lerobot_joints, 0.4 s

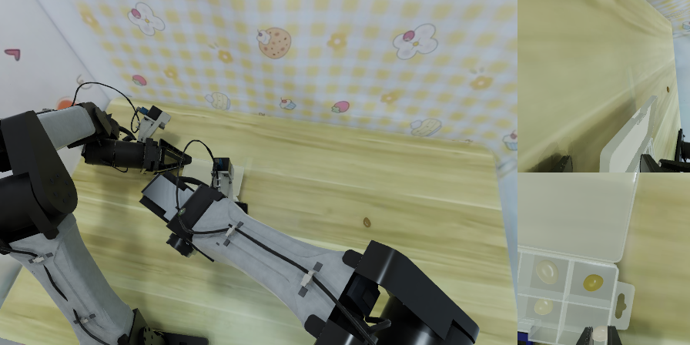R joints 61 121 88 -47 20 55, 260 125 37, 38 -1 -93, 6 -100 3, 12. L joints 25 133 87 -68 59 45, 379 249 35, 18 -86 -47, -22 -51 84, 49. Camera 101 11 615, 41 10 -91, 11 -99 -6
{"right_j1.pos": 61.2, "right_j2.pos": 120.9, "right_j3.pos": 88.3, "right_j4.pos": -46.7, "right_j5.pos": 19.6, "right_j6.pos": 55.4, "right_grip.pos": 13, "left_j1.pos": 25.3, "left_j2.pos": 132.7, "left_j3.pos": 87.5, "left_j4.pos": -68.0, "left_j5.pos": 59.1, "left_j6.pos": 44.7, "left_grip.pos": 53}

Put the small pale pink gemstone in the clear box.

{"right_j1.pos": 62.2, "right_j2.pos": 121.5, "right_j3.pos": 89.9, "right_j4.pos": -46.6, "right_j5.pos": 20.7, "right_j6.pos": 56.8, "right_grip.pos": 0, "left_j1.pos": 25.3, "left_j2.pos": 132.7, "left_j3.pos": 87.5, "left_j4.pos": -68.0, "left_j5.pos": 59.1, "left_j6.pos": 44.7, "left_grip.pos": 52}
